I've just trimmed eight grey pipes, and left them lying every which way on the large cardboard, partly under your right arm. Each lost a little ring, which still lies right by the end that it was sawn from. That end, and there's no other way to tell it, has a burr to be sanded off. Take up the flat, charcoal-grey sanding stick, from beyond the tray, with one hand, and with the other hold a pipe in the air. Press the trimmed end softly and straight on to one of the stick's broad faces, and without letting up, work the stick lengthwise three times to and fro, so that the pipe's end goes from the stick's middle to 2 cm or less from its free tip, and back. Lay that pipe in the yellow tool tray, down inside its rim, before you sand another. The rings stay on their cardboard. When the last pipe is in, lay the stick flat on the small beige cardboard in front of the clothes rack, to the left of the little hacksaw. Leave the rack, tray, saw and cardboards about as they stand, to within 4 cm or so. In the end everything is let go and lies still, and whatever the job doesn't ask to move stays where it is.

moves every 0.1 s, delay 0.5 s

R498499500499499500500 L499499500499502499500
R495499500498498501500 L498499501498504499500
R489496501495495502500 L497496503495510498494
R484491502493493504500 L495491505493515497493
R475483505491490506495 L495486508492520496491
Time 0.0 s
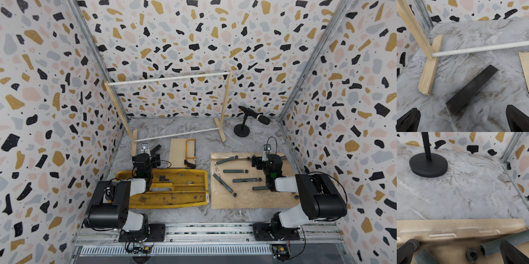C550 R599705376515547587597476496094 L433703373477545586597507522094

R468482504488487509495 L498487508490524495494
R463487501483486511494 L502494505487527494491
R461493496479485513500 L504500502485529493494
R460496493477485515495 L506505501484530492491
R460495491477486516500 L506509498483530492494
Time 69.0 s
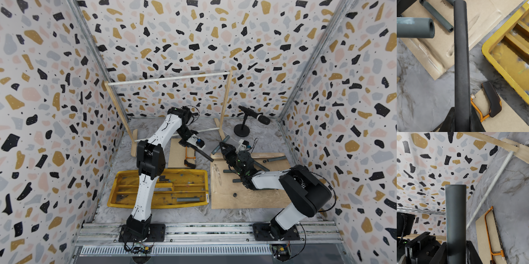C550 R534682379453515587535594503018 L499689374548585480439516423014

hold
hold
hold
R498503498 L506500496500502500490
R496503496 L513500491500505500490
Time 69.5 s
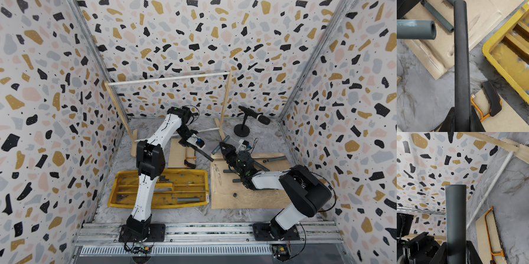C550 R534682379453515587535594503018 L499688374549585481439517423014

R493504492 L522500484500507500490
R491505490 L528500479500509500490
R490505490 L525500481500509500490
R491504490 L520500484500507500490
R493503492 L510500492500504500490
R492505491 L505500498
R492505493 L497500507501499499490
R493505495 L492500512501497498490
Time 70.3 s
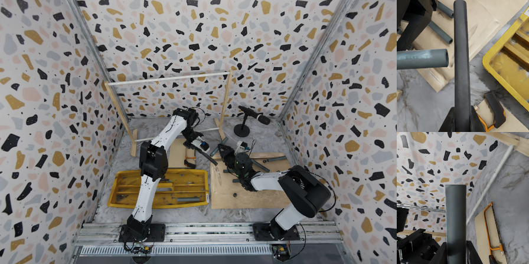C550 R531683376452516586536593503018 L506688369547585477433517428014

R493506496 L481500521502493498490
R493506496499497500490 L471500529502490498490
R494506496499497500490 L463500533502488498490
R494507497498497500490 L462500532502488498490
R494508497498497499490 L471500525502491498490
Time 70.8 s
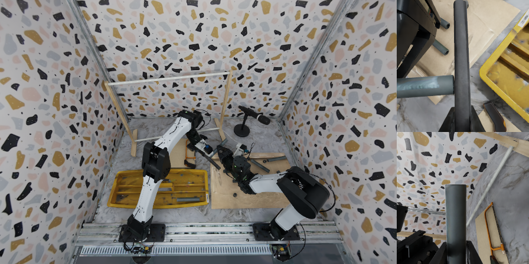C550 R530683374456514589536593503018 L509688365545585473430515430014

R495508497498497499490 L480500519502493498490
R495506497498497499490 L490500513502496498490
R496504497 L496500511502497498490
R497504498 L505500505502499498490
R497504498 L513500502502502498490
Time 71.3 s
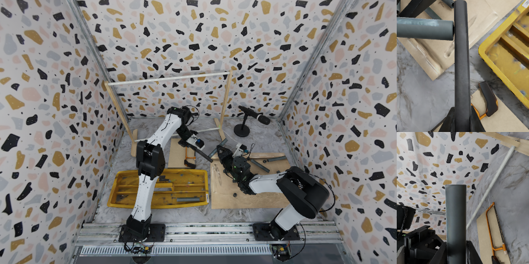C550 R530682373456513589535593504018 L497688374548585479439515422014

R497503498 L525500494502505498490
R498503498 L535499487502508498490
R498502499 L534499488502508497490
L536499486502508496490
L535498486502508496490
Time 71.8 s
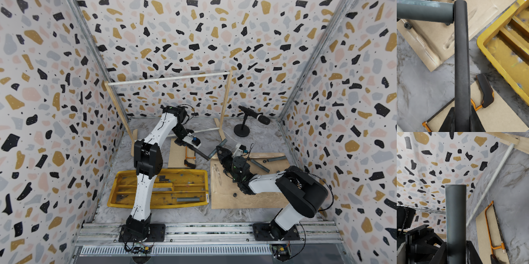C550 R529683373455513588535593504018 L493688375548585480441514420014

L529498491502506496490
R501498501 L527498492502505495490
R501498501 L524498495502504495490
R500498501 L518498500502502495490
R500498501 L515498503503501495490
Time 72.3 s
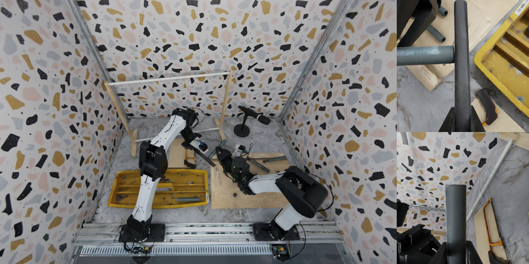C550 R528684373453515587536593503018 L503688368544586475433513427014

R500498501 L507498511503498494490
R500498501 L500498517503496494490
R500498501 L488498526503492495490
R500498501 L478498534503489495490
R500498501 L479499533504490495490
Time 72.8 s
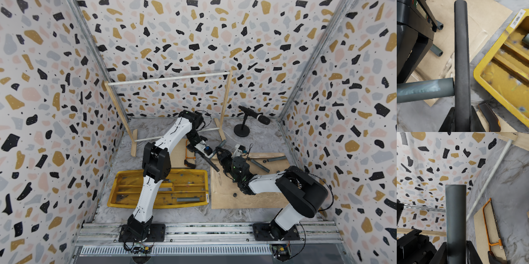C550 R528685373454516587536593503018 L508688363541586471428511432014

R501498501 L476499533504489495490
R501498501 L475499531504490496490
R501498501 L482499526504492496490
L484500524504492497490
L487499522504493497490
